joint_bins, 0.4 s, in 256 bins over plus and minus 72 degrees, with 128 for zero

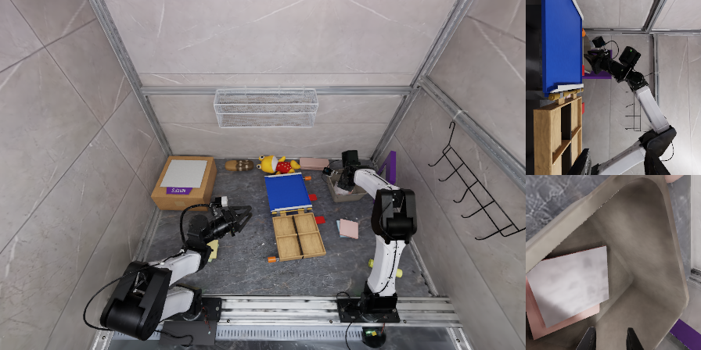R joints 1 122 93 -30 17 -66, 525 -342 82, 49 -27 -83, 73 -39 56, 23. L joints -14 72 13 58 44 -90, 278 114 206, 53 -85 0, 0 0 100, 40. Camera -122 54 892, 65 1 -76, 1 -100 0

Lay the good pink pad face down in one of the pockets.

130 117 143 95 128 129 66 128 128 128 128 128 128 110
